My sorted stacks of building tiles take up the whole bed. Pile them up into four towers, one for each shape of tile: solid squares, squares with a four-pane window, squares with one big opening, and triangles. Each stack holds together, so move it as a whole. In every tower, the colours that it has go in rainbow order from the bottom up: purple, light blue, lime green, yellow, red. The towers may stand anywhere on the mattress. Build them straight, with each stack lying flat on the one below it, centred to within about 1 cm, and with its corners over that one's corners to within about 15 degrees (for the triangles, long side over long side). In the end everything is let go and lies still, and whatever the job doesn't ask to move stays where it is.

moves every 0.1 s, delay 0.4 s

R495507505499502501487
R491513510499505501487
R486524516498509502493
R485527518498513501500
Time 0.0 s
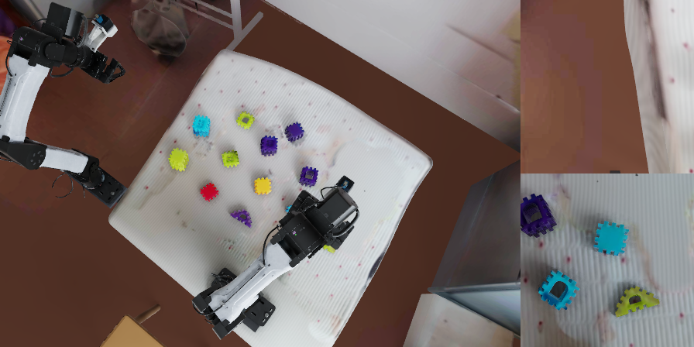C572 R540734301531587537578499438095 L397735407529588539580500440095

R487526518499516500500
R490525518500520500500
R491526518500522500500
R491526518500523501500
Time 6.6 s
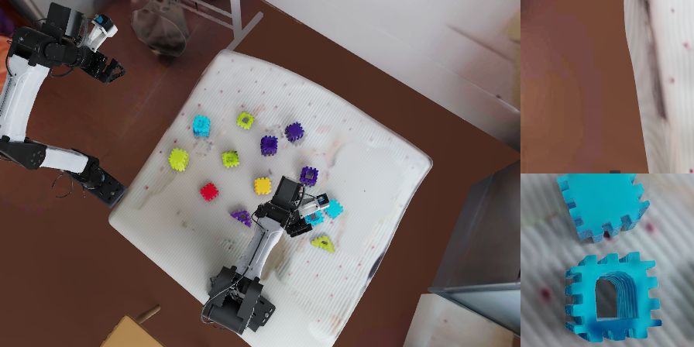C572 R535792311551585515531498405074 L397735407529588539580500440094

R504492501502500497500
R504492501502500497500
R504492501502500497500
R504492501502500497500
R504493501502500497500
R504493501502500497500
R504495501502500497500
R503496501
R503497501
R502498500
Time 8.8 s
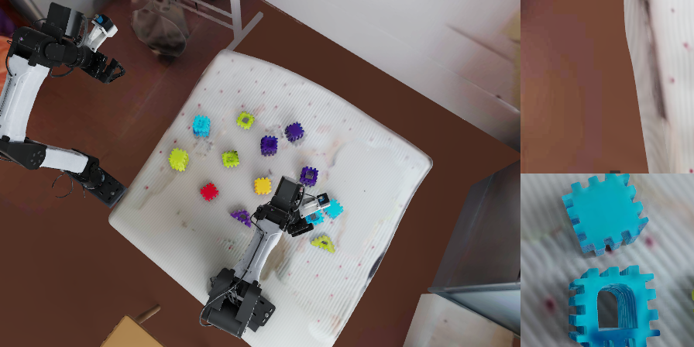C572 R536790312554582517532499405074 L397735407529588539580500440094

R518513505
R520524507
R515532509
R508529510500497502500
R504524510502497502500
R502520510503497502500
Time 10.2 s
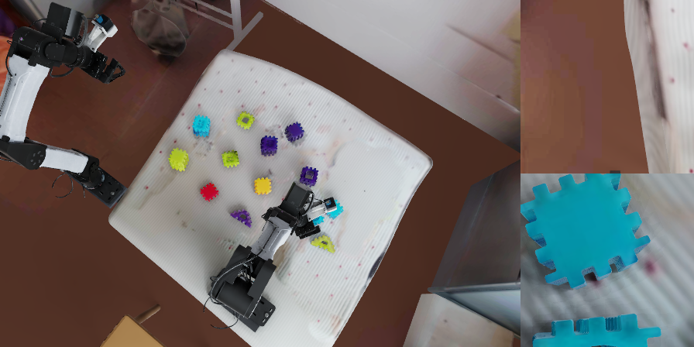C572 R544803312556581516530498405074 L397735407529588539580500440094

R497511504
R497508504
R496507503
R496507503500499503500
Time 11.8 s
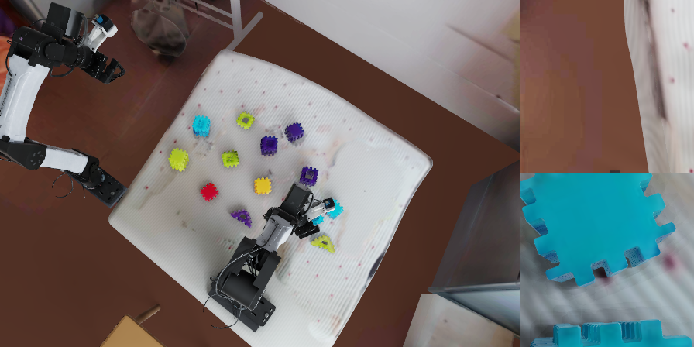C572 R543808313554583517531499405074 L397735407529588539580500440094

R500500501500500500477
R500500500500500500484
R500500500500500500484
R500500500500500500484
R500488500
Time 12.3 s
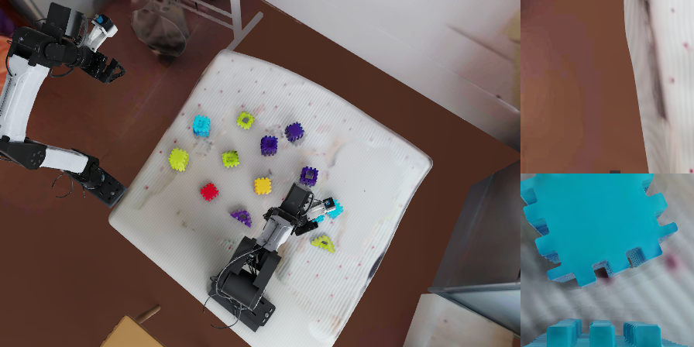C572 R543808313554583517531499405049 L397735407529588539580500440094

R500477500
R499462501500494500490
R500448504502488500490
R500446508502481499490
R499453509500476500490
R494466514498472500490
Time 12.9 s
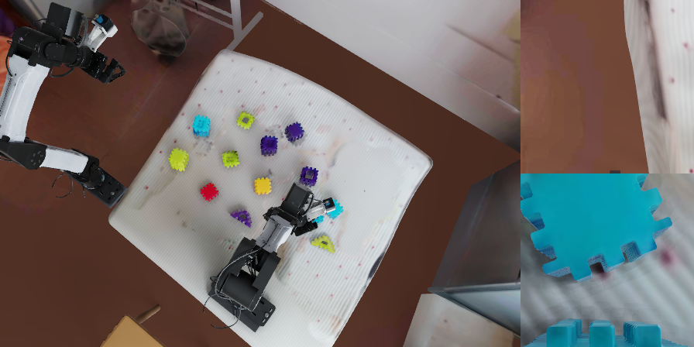C572 R542806312553583516532498405049 L397735407529588539580500440094

R491474519497470501490
R490476524499469500490
R491475527501469500490
R491475529502469499490
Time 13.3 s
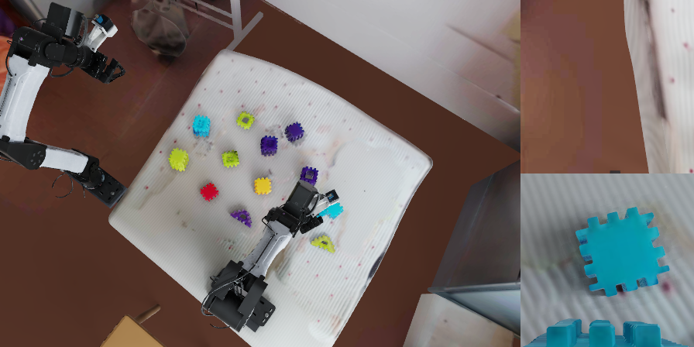C572 R543792315549582528549500413049 L397735407529588539580500440094

R491476530501469499490
R491479532501469499490
R491482532501470500490
R493491530501472500490
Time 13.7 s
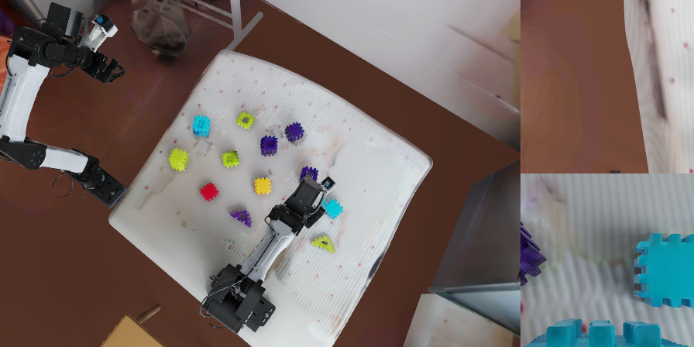C572 R540787322539583540571500430049 L397735407529588539580500440094

R495497526501476500490
R496501522501479500490
R498499519502483500490
R500496518504488499490
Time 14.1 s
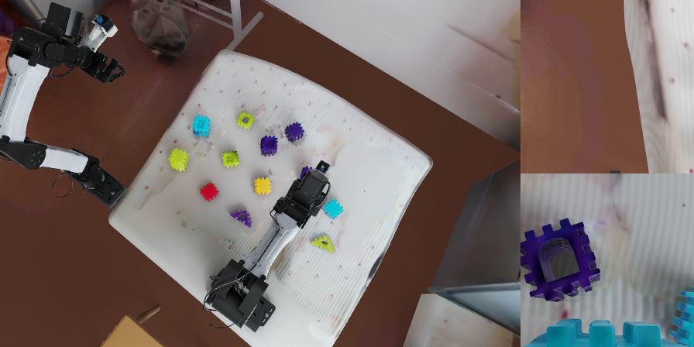C572 R539783330528583547586500449049 L397735407529588539580500440094

R502494517505491498490
R503494516505494498490
R504494516505495498490
R504495516505495499490
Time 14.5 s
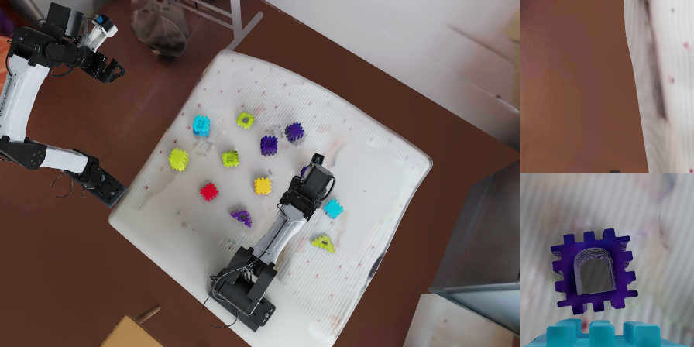C572 R537788335517585549594500467049 L397735407529588539580500440094

R504494516505495499490
R503491514505496499490
R504488513505497498490
R504486512506497498490
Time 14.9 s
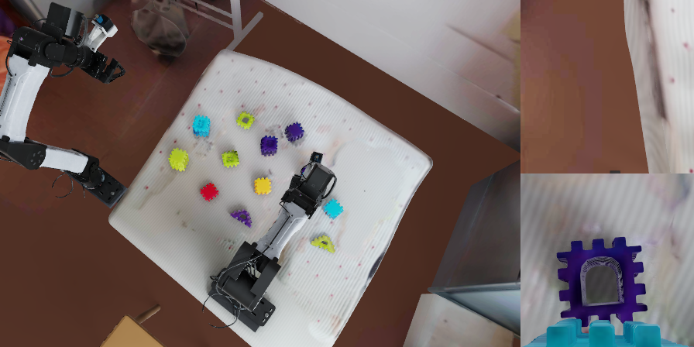C572 R537790336515585550595500470049 L397735407529588539580500440094

R504487511505498498490
R503487510505498498490
R503488510505498499490
R503488510505498499490
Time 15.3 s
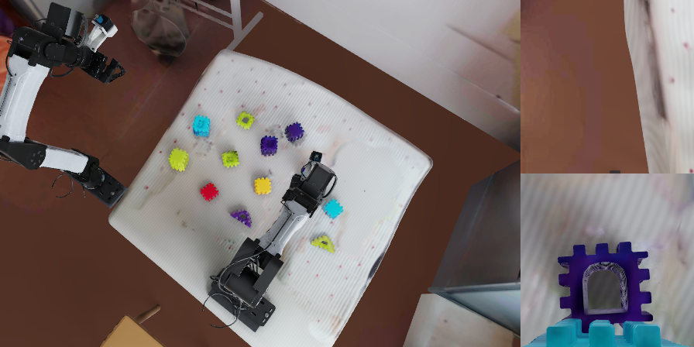C572 R538791337514585550596500472049 L397735407529588539580500440094

R503488509505498499490
R503488509504498499490
R503488509504498499490
R503488509504498499490
R503489509504498499490
R502489509504498499490
R502491507504498499490
R501493506503499499490
R501493505503499499490
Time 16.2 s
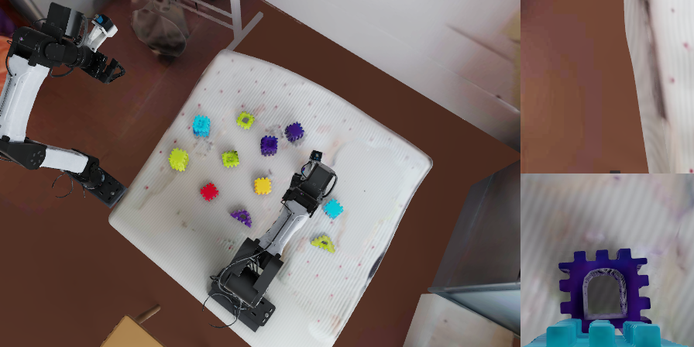C572 R538790338514585551596500472049 L397735407529588539580500440094

R501493505
R501493505
R501493505
R501493505
R501493505
R501494505
R501494504
R501495503
R501495503
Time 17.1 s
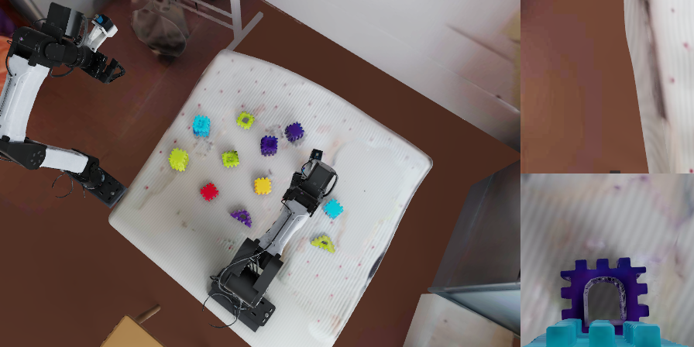C572 R538789339515584552596500473049 L397735407529588539580500440094

R501495503
R504500509
R506504515501498500490
R506505514
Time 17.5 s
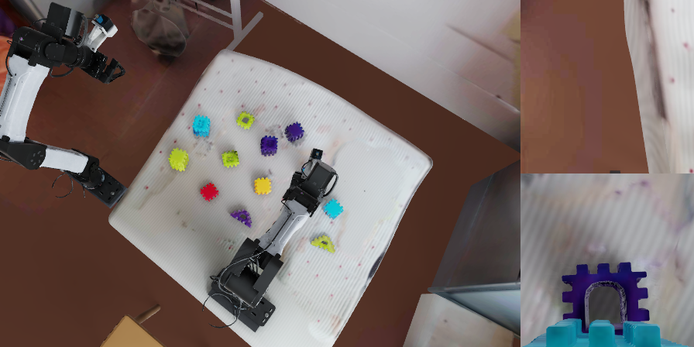C572 R538789339515583553596500473049 L397735407529588539580500440094

R504509513
R502509510
R503509510
R503508510
R502505508
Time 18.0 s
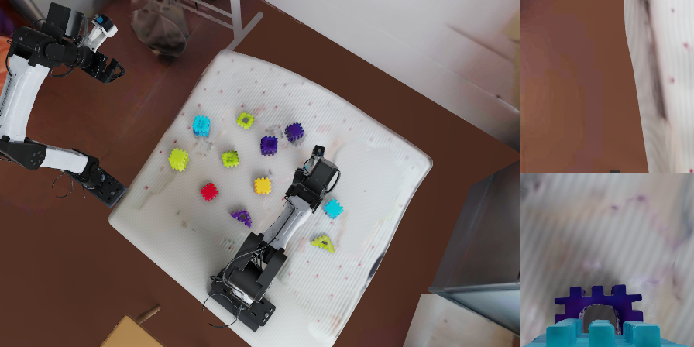C572 R540790342514583554596501474049 L397735407529588539580500440094

R500505506
R499506505
R499509504
R498512503
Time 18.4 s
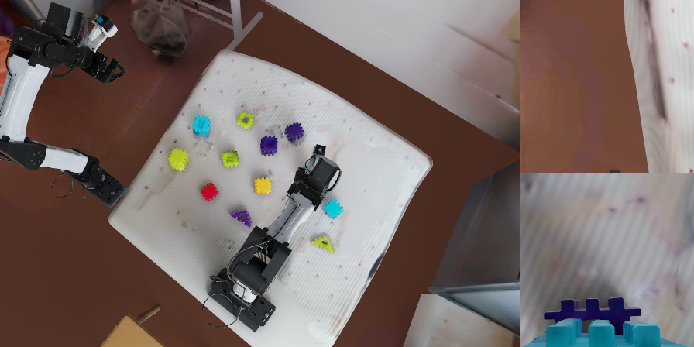C572 R541793344514583553596501474049 L397735407529588539580500440094

R496511501
R496510500
R495508499
R494509498
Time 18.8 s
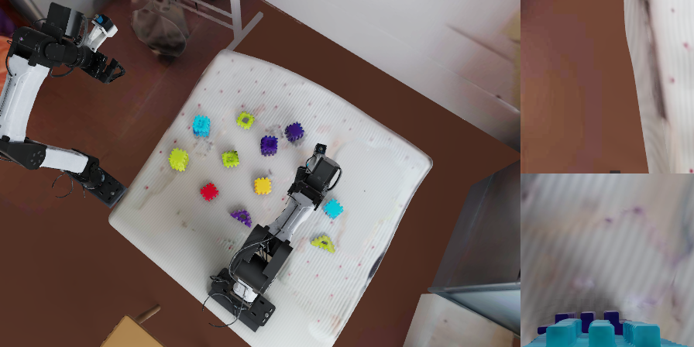C572 R542794346515582555596500474049 L397735407529588539580500440094

R494509497
R494509498
R494509497
R494509497
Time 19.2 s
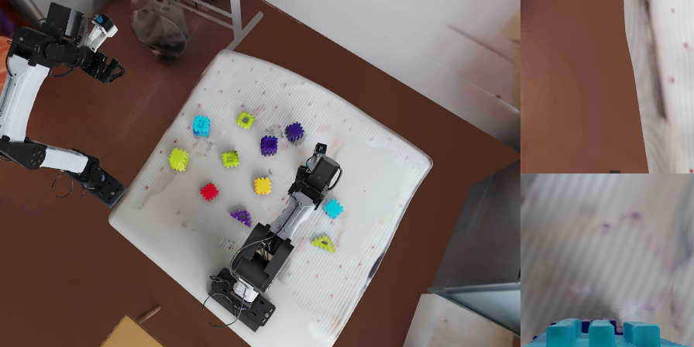C572 R543794346515582555596500474049 L397735407529588539580500440094

R494509497
R494509497
R494509497
R494509497
R495508498
R497505499
R499502499
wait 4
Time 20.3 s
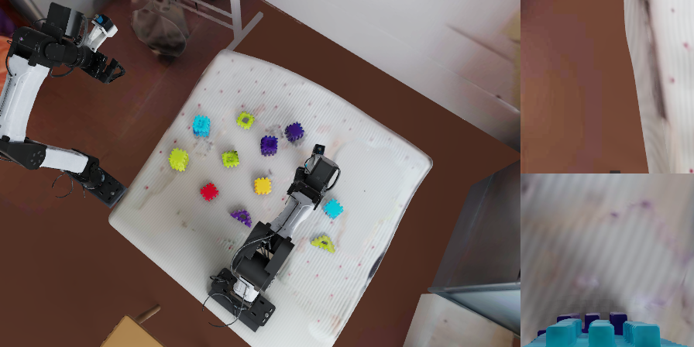C572 R541796346514583554597500474049 L397735407529588539580500440094

R500499500501500500525
R500499500500500500525
R500499500500500500518
hold
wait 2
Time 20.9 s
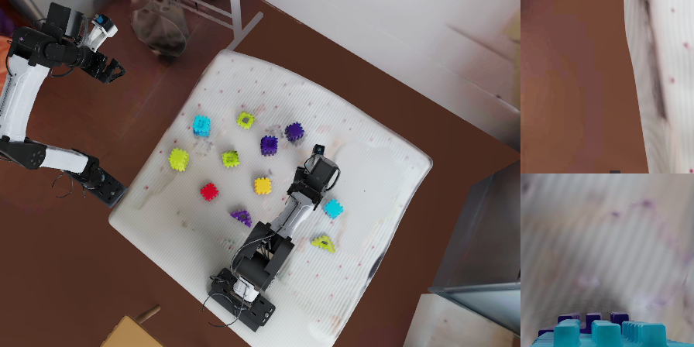C572 R541796346514583554597501475063 L397735407529588539580500440094

R500489499
R500479499
R500461499500501500500
R502442501501503499500
R505439492502508498500
R506448479501512498500
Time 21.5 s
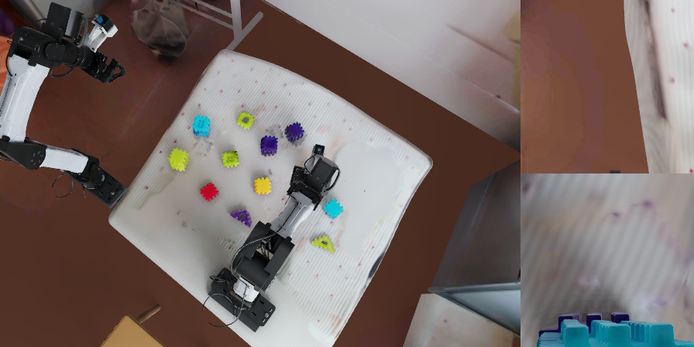C572 R541796345513583553597501475072 L397735407529588539580500440094

R508472462499518500509
R512490452497522501509
R513500456497520501505
R514504455497522501500
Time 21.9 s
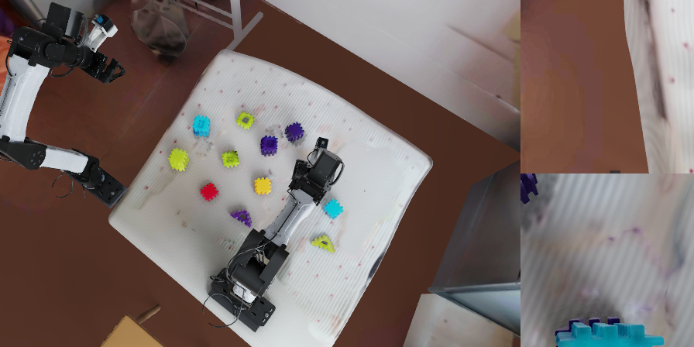C572 R542781346516581556596500472072 L397735407529588539580500440094

R515502456498523500500
R513498464499519499500
R517497463500520498500
R518498462501521498500
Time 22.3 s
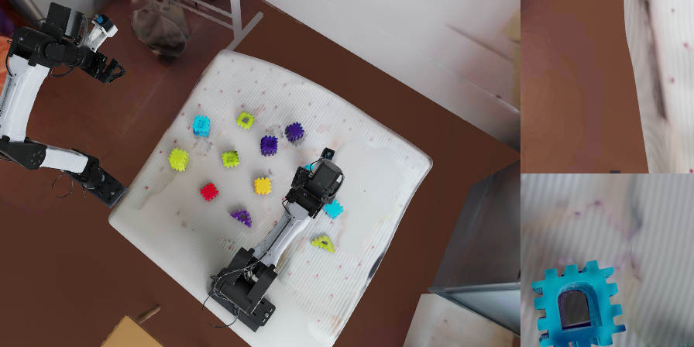C572 R544780334524583551590501456080 L397735407529588539580500440094

R516501463500519498500
R517505472500517498500
R517507484501514497500
R517510488501513497500
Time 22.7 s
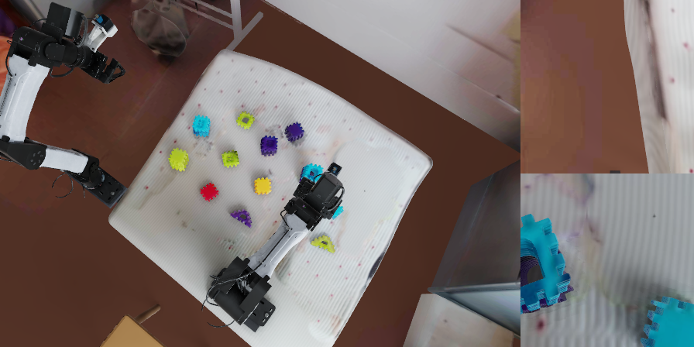C572 R547782324531583545581502441080 L397735407529588539580500440094

R516510489501512497500
R515509491500510497500
R514508493500508497500
R513507495500507498500
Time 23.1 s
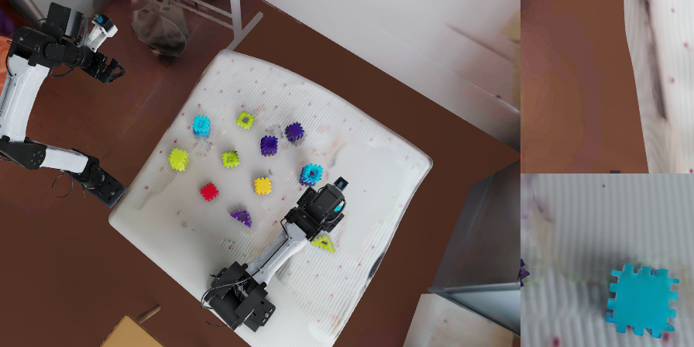C572 R549785318536584541573502431080 L397735407529588539580500440094

R512507496500506498500
R511507496500506498500
R510508496499505498500
R509506495499505498500
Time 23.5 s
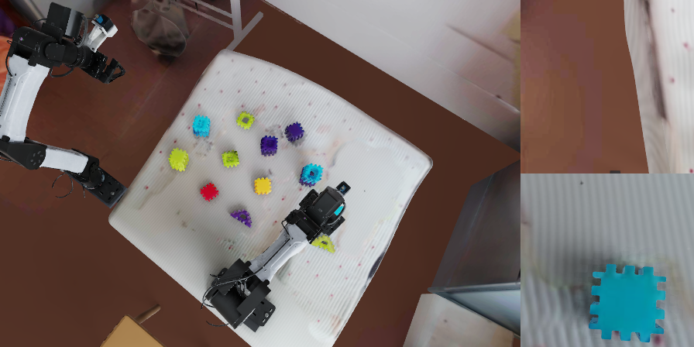C572 R551788317539583539569502428080 L397735407529588539580500440094

R509503495499504498500
R507501494499504498500
R507500494499504498500
R506501494499504499500
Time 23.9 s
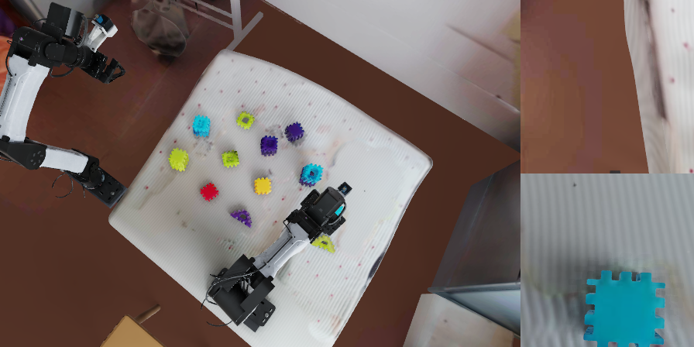C572 R553791317540583539568502427080 L397735407529588539580500440094

R506501494499504499500
R506501494499504499500
R506501493499504499500
R506501493499504499500
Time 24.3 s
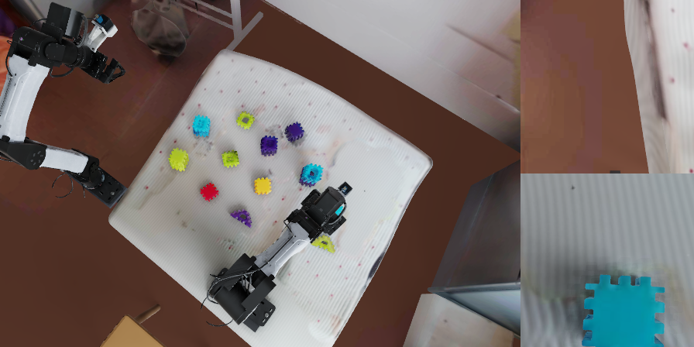C572 R553791317540583539568502427080 L397735407529588539580500440094

R506501493499504499500
R505501494499504499500
R505501494499504499500
R505501495499503499500
R505501495499503499500
R504501495499503499500
R504501495499503499500
R504501495499502499500
R504500496
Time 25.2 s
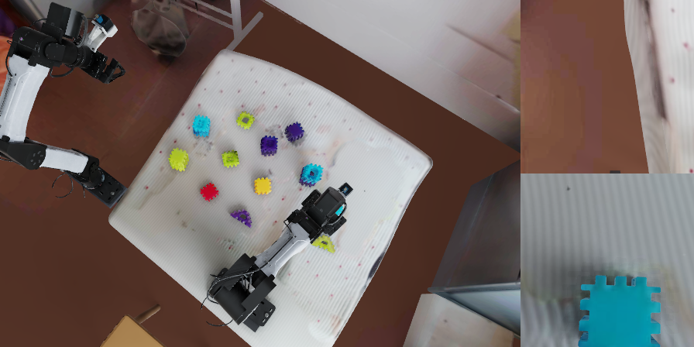C572 R554791317541583539567502425080 L397735407529588539580500440094

R504500496
R503500496
R503500496
R503500496
R503500496
R503500496
R503500497
R503500498
R502499499
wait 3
R506504503
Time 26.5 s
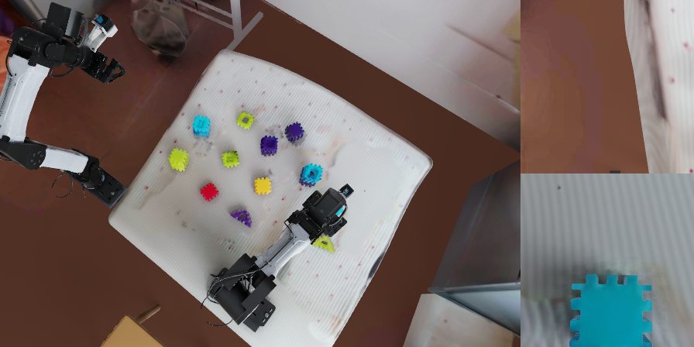C572 R554791316542582538566501425080 L397735407529588539580500440094

R511509507
R515517512
R519521516500501499500
R517521515
R516520514503500496500
R512516512504500496500
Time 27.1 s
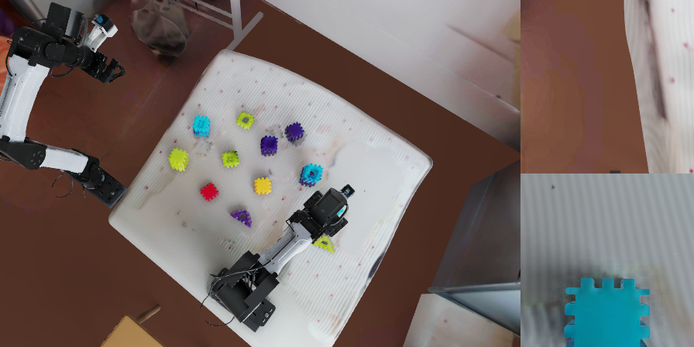C572 R556796316541584536565501424080 L397735407529588539580500440094

R508517508503500497500
R504516504
R504512503
R503506503502500498460
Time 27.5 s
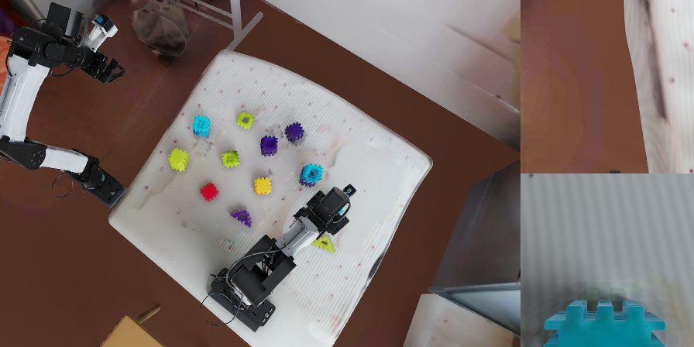C572 R559804319541584536565500424080 L397735407529588539580500440094

R503502503501500499460
R502501502501500499470
R501501502500500500484
R501501502500500500484
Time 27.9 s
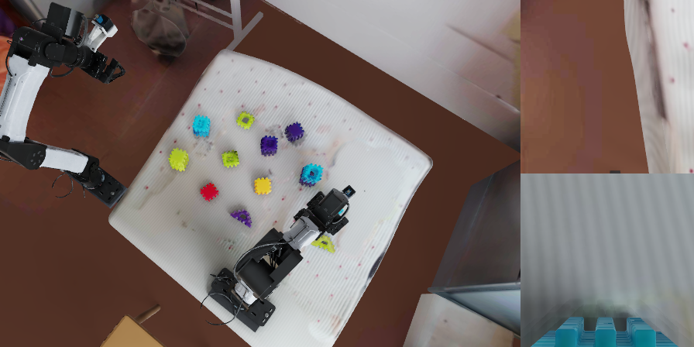C572 R560809320542583536565500424061 L397735407529588539580500440094

R501501502500500500484
R501491501
R501481501
R501460502
